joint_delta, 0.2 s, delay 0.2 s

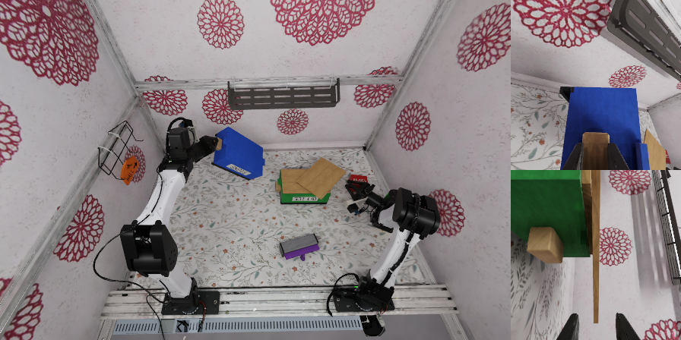R joints -28 127 46 78 -71 -90, 434 -357 98, 73 68 0, 1 0 100, 30. L joints -1 97 89 -14 24 -32, 507 224 318, 83 -43 -35, -15 -78 61, 22. Camera -115 52 888, 64 1 -77, -2 -100 -3

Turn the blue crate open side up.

L413490509484219744478
